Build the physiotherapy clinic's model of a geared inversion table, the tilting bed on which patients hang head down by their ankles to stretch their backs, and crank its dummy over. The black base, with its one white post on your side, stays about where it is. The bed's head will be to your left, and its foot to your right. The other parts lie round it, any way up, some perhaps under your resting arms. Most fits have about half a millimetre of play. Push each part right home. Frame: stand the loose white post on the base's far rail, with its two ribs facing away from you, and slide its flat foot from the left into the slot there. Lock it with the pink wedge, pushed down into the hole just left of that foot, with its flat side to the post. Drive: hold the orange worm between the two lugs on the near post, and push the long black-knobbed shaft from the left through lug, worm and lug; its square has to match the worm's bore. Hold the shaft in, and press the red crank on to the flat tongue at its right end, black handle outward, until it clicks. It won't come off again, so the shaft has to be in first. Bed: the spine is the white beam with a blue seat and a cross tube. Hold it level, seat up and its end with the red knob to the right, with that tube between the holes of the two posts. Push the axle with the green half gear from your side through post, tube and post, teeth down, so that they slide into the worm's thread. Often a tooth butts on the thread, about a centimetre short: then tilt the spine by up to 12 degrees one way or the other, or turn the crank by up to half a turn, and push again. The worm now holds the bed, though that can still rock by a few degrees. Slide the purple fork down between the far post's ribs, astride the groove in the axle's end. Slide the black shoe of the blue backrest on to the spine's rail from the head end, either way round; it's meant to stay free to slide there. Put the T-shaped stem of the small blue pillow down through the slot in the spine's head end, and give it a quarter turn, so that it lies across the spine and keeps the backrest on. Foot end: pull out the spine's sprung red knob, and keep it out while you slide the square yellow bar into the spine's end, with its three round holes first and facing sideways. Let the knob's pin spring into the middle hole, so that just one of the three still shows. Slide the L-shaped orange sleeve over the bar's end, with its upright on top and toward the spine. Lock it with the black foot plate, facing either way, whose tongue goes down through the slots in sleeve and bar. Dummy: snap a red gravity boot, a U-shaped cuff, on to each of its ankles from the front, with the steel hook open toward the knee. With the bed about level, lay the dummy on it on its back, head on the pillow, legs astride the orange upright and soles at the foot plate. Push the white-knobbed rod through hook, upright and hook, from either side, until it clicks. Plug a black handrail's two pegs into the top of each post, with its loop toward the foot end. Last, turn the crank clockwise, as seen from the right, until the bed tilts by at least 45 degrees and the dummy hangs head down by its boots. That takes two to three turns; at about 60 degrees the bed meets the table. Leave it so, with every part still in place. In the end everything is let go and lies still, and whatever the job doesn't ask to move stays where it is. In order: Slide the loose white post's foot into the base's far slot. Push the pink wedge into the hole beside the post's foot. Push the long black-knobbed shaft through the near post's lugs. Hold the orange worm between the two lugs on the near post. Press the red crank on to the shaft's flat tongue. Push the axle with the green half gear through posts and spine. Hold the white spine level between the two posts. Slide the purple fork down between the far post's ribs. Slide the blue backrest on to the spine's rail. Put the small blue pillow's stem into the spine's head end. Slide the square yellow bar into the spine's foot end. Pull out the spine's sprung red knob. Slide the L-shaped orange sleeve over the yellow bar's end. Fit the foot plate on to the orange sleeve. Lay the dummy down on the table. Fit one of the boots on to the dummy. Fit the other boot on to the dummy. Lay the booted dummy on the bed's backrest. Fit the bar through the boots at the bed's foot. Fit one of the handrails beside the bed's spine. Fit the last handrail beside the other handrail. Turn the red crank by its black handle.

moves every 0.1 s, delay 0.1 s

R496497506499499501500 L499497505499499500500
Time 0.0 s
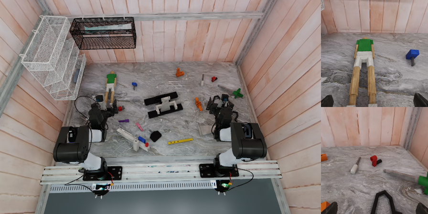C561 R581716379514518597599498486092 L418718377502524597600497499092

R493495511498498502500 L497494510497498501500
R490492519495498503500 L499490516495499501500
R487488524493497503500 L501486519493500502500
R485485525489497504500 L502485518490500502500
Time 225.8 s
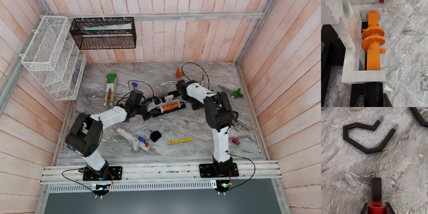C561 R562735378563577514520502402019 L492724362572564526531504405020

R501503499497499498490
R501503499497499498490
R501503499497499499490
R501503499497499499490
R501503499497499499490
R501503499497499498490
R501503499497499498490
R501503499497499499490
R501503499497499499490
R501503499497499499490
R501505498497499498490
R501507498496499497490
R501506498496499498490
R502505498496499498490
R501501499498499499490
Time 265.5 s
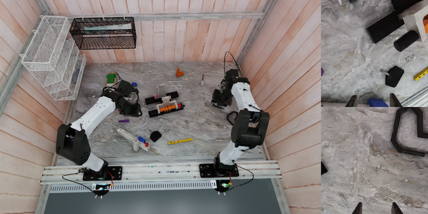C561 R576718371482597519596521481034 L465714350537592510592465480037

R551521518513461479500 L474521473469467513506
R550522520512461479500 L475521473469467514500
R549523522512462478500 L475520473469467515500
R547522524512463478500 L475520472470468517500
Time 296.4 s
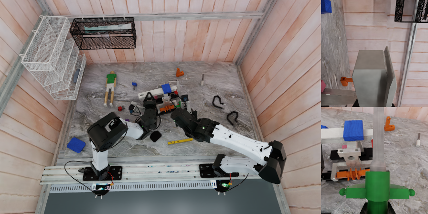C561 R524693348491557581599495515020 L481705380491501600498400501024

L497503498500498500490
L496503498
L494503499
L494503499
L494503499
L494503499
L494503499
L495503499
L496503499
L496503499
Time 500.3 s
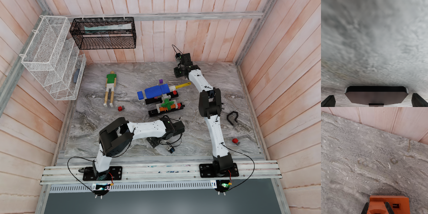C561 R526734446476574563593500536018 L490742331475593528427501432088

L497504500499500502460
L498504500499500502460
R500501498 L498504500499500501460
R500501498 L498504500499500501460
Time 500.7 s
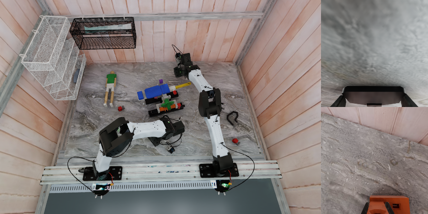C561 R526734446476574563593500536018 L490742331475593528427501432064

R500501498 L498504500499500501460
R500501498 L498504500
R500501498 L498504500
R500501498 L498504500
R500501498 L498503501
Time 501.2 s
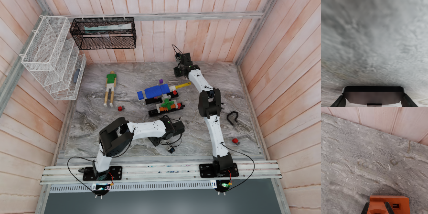C561 R526734446476574563593500536018 L490742331475593528427501432064

R500501498 L498503500
L498503500
L498503500
L498503500
L498503500
L498503500
L499503500
L499503499
L499503499
R507496494499501500490 L500489500502500501490
R514492490497502499490 L500476501503500501490
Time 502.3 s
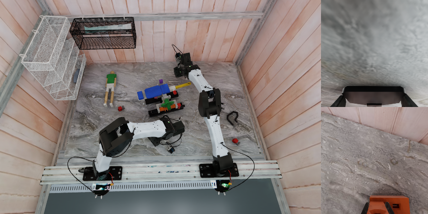C561 R526734446476574563593500536018 L490742331475593528427501432064

R517482478494501500490 L502459502504502500490
R519472467492499500490 L505445504505504499490
R524455459492498500490 L511430521513506492490
R530438459495498501490 L514419537521507486490
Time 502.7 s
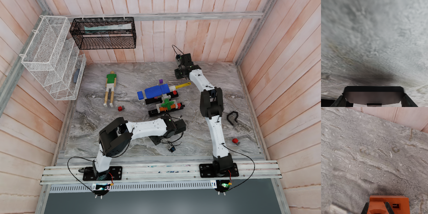C561 R528734439477579557593501537018 L491736332475592528425500433064

R535423462500498501490 L515412548527507484490
R536413463504497501490 L516411554531508484490
R534413458506496501490 L517413559534506485490
R531421452505496500490 L518415561535505486490
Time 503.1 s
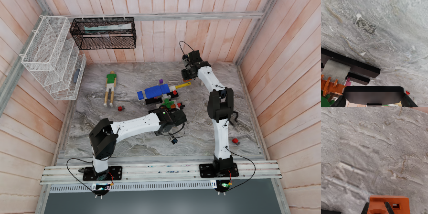C561 R538720425477584549593503537018 L496717342489588547421521442064

R531434446504497498490 L519422562535502488490
R533443443503499495490 L521426564535500488490
R524456447505501494490 L518431561534498489490
R516464453508503493490 L516437557532497490490
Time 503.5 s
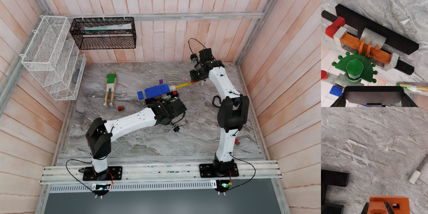C561 R546705408479586546592502539018 L501703358498574567420540454064

R504478475512507495490 L514447550528495491490
R495487496516512496490 L512453544525494491490
R486481508519511503490 L510464526517496492490
R485471509519509509490 L507472509510499493490
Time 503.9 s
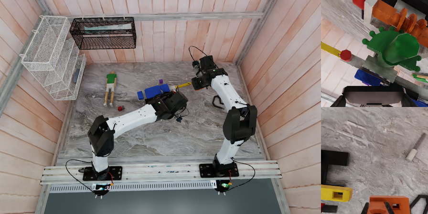C561 R547706395487587547593495536018 L504697369499561579421548462064

R495459513520507508490 L505473503508499493490
R502452517521506505490 L503473504507498493490
R504457517519504503490 L502473505507498493490
R504467513515503503490 L502473505507498493490
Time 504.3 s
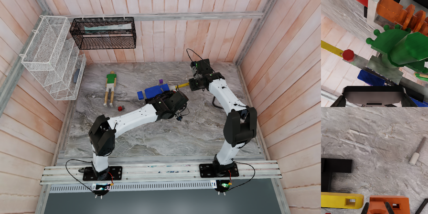C561 R545704396486583555595496531018 L505697370499560580420548463064

R503472509512503502490 L502473505507498493490
R503472508511503502490 L502473505507497492490
R503471508511503502490 L502473505507497492490
R503471507511502503490 L502473505507497492490
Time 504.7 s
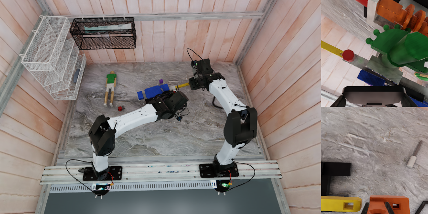C561 R545704397487582556595495530018 L505697370499560580420548464064

R502471507511502503490 L502473505507497492490
R502472507511502503490 L502473505507497492490
R502472507511502503490 L502473505507497492490
R502472507511502503490 L502475504507498493490
R502471507511502503490 L500480503506498494490
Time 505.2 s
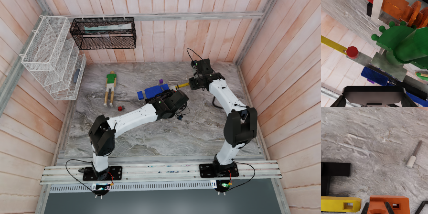C561 R545704397487581556595495530018 L505695371500558582422551464064

R502471507511502503490 L499485501504499496490
R502474507510502502490 L499489500503499497490
R502479506508502502490 L499491499
R502481505507502502490 L499492499
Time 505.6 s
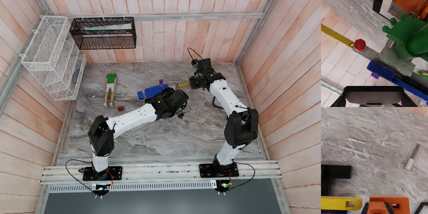C561 R545701398486580559595495529018 L506692372500555583423554465064

R502481505507502502490 L499492499
R502482505507502502490 L499492499
R502482505507501502490 L499492498
R502482505507501502490 L499492498
R502482505507501501490 L499493498
R502482505507501501490 L500494499
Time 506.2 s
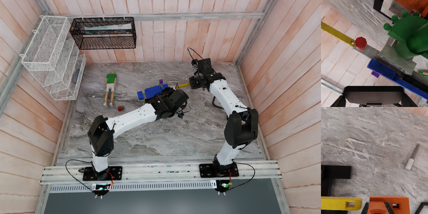C561 R545701398486580559596495529018 L505692372500555584424554465064

R503482505507501501490 L500495499
R502481505507501501490 L500496498
R502482505507501502490 L500496498
R502482505507501502490 L500496498
R502482505507501501490 L500496498
R502482505507501501490 L500496498
R502482505507501501490 L500496498
R502482505507501501490 L500498499
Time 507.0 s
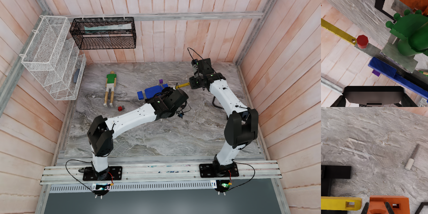C561 R545701398486580559596495529018 L505691372501554584424555465064

R503482505507501502490
R502483505506501501490
R502487504505501501490 L500502499
R501492503503501501490 L500502499
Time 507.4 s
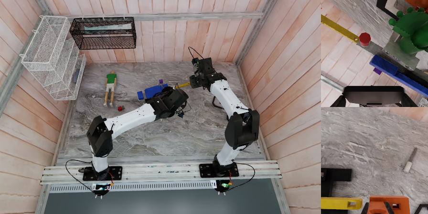C561 R545698398486577562596494529018 L505690372501554584425556465064

R502493503503501501490 L500502499
R501493503 L500502499
R501494503 L500502500
R501494502 L499502500
R501494502 L499502500
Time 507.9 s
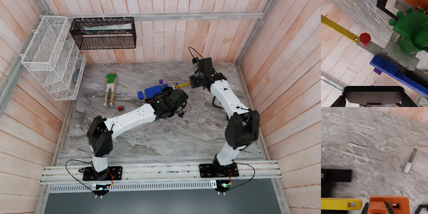C561 R545698399486577562596494529018 L505690372501554584425556465064

R501494502 L499502500
R502494502 L499502500
R500493501503501500490 L499502500
R497491501504501500490 L499502500
R497489501505501500490 L499502500
R495487501505501500490
R494489500504501500490
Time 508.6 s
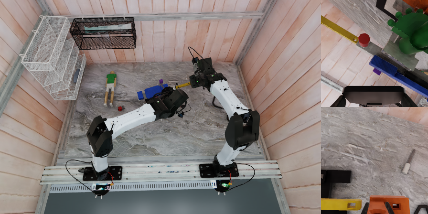C561 R545697399487576563596493528018 L505690372501554584425556465064

R494491500504502501490
R496492501503502501490
R498492501503501501490
R499493501503501501490
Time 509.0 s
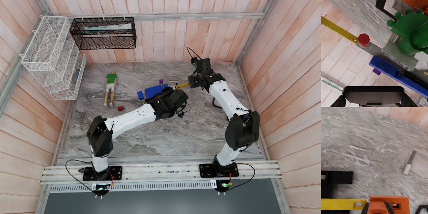C561 R543696398487575564596493528018 L505690372501554584425556465064

R499493501
R499495501502500500490
R499498501501499499490
R499498501
R499498501
R499498501
R499498501
R499498501
R499498501
R499498501
R500498501
R500498501
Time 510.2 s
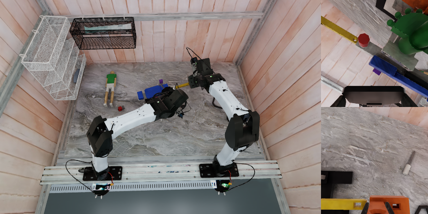C561 R543696398487575565596492528018 L505690372501554584425556465064

R500498501
R500498501
R500498501
R500498501
R497494500501500502490
R494490499502501504490
R490492499502501503490
R488493498502501503490
R488495498502502503490
R491497498501502502490
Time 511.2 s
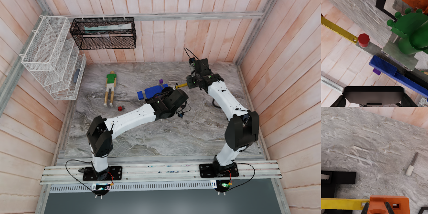C561 R540696398486575565595492529018 L505690372501554584424556465064

R495498499501502502490
R497497499501502502490
R501499500500502501490
R503501500500501500490
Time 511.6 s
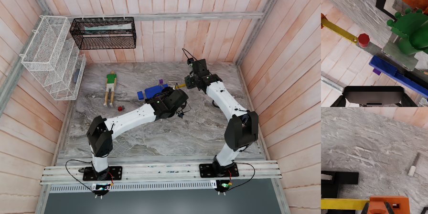C561 R538696397486575565595492529018 L505690372501554584424556465064

R502501500
R502501500
R502500500
R502501500
R502501500
R502501500
R502501500
R502501500
R502501500
R502501500
R502501500
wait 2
R494500498499501501490
R487501497
R484502496
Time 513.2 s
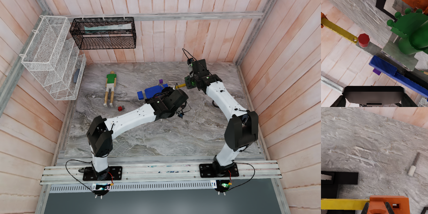C561 R538696397487575565596492528018 L505690372501554584424556465064

R481503495498501502490
R482502495
R484502496
R484502496498500502490
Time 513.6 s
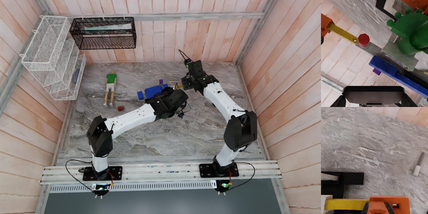C561 R534696396487574566596492528018 L505690372501554584424556465064

R481503496498498502490
R482503497498498502490
R482503497498498502490
R485503498498498503490
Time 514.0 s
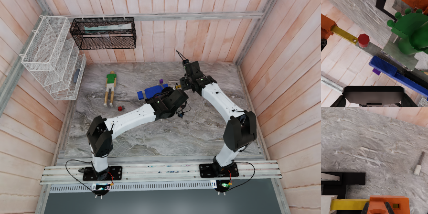C561 R532696395488574566596491527018 L505690372501554584424556465064

R486503499497498503490
R487503499497498503490
R487503499497498503490
R492503500498498501490
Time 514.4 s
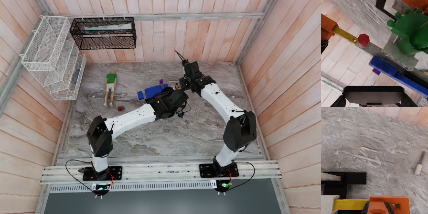C561 R531696394489574566596491526018 L505690372501554584424556465064

R496502501499498500490
R495502501
R494503501
R494503501
R494503501
R494503501
R494503501
R495502501
R495502501
R495502501
R496502501
R496502501
R496502501
R496502501
R496502501
R497501501
R498500501
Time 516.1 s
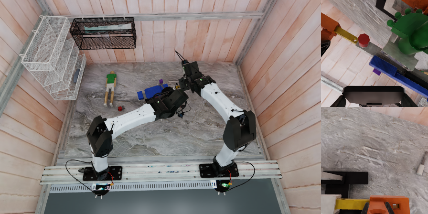C561 R530697394487575565596493528018 L505690372501554584424556465064

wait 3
R500500500
R499500500
hold
hold
R500500500500501499514 L494488502499500496490
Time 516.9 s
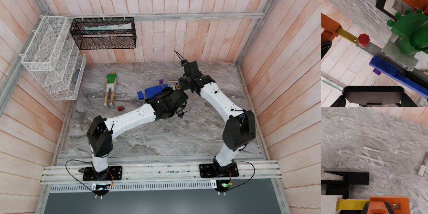C561 R530697395487575565596493528018 L505690372501554584424556465064

R500500500501501499512 L488477504498499492490
R502498491501501501511 L483464500496500486490
R507498483500503501500 L478455499494500481490
R512497475501503502500 L480448492491501474490
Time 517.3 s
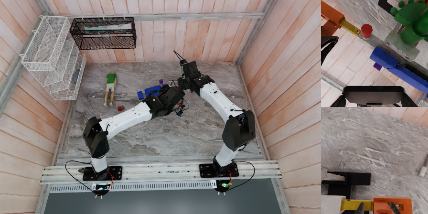C561 R529696394486574565595493529029 L502685372505556583428560464064

R514494469502503503500 L484447486489503468490
R516492478505509509500 L491455481486503465490
R516492490508515515500 L498463479484503464490
R509496496510519522500 L508472480482503464490
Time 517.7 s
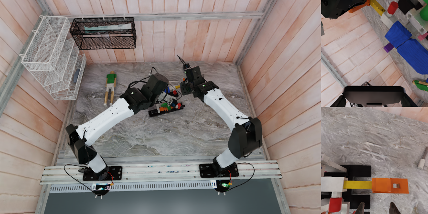C561 R531695387485573567596496527029 L494667369523557579450576459064

R503498497512521527500 L515477480481503464490
R500497497514522532500 L522478483480502462490
R500494498517523535500 L527474486481502461490
R500495498517523537500 L533479491479501461490
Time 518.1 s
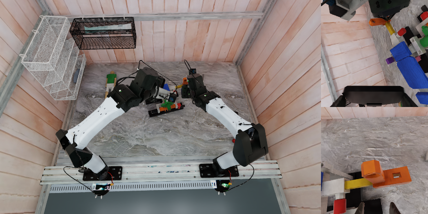C561 R531698384481564575598517511029 L496661365542559569476581446064

R501497498517523539500 L537484494478500462490
R502499498516521539500 L542486498476500463490
R504501497515519539500 L545488501475500464490
R505504497512517535500 L549492506474500464490
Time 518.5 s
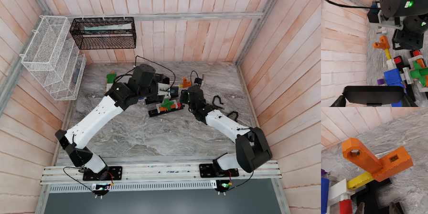C561 R530704382478549584589546496029 L503657362559555559503571430064

R506507497510515532500 L551496508473501465490
R504505496508510528500 L553499512472501466490
R504507495506507524500 L555500516471502467490
R506503497504506515500 L557505523471502467490
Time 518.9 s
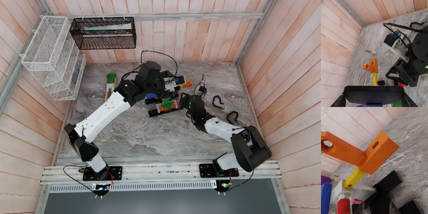C561 R530708380476537590572569491029 L515660364573551546522546414064

R508499499503505508500 L557509528471503468490
R508498499502504504500 L552516537475504470490
R508502498501503502500 L546519544479505472490
R508504498500503501500 L533518548487506476490
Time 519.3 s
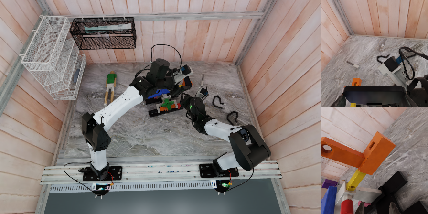C561 R530708380475532591565576492029 L529669373584543535532513406064

R509504497500503500500 L523515549493506479490
R509506497499503500500 L512507543502506483490
R509506497499503500500 L507502539508507486490
R509506497499503500500 L504498530510507489490
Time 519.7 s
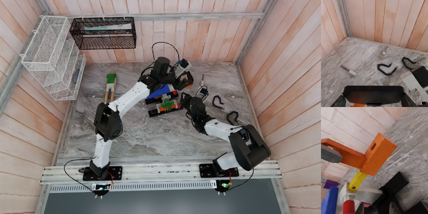C561 R530707380475531592565576492029 L533679389589534531534498406064

R509506497499503500500 L503497526511506491490
R509506497499503500500 L505501512506506495490
R508505497 L508506501502505498490
R506502498 L510505497501505499490
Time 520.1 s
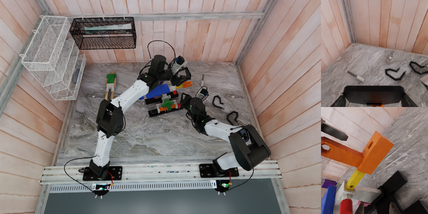C561 R530709380475532591565576491029 L532680396591528532533501406064

R504498499 L509504498501504499490
R502497500 L508504499501504499490
R502496500 L508504499501504499490
R501496500 L508504499501504499490
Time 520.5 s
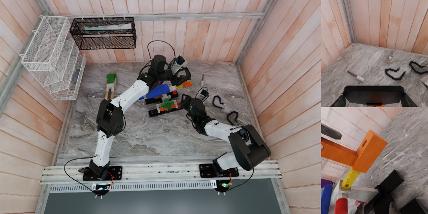C561 R531710379476533591565575490029 L532680396591528531532501405064

R501497500 L508504499501504499490
R501497500 L508504499501504499490
R502497500 L507504499501504499490
R501497500 L505504499501503499490
R501497500 L504502499
R501497500 L503499499
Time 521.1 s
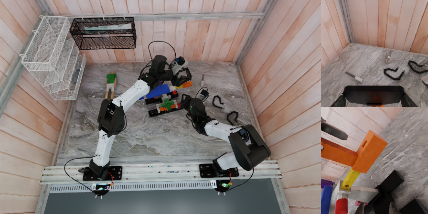C561 R531710379476533591565576490029 L533682396592528529530500405064

R501497500 L503499499
R501497500 L503499500
R501497500 L503499500
R501497500 L503499500
R501498500 L503499500
L502499500
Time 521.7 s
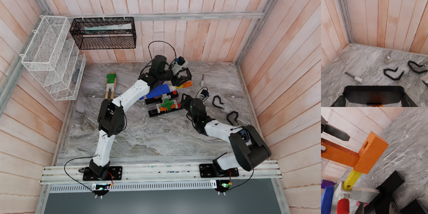C561 R531709379476532592564576490029 L533682396592527529530500405064

L503499500
L503499500
L502499500
L505502498501502500490
L507504497501504501490
L509507496500504501490
L510510494499504502490
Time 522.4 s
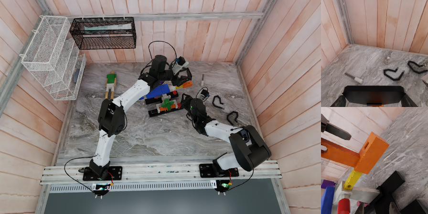C561 R531709379476532592564576490029 L534682396592527528529502404064

L508516494499503502490
L506519496
L504516497
L502513499
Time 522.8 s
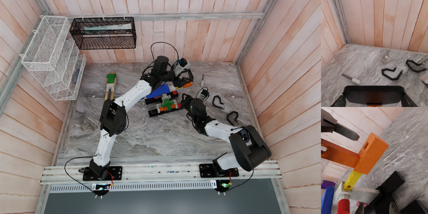C561 R531709379476532592564576490029 L536684395593528526526502404064

L502512499
L502510499
L500508500498500500490
L498507502497499500490
L498507502
L498507501
L498507501
L498507501
L498507501
L498507501
L498507501
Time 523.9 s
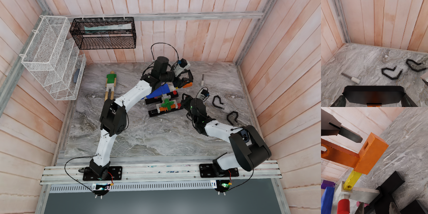C561 R531709379476532592564576490029 L536685395592528526527501404064

L499504501
hold
hold
hold
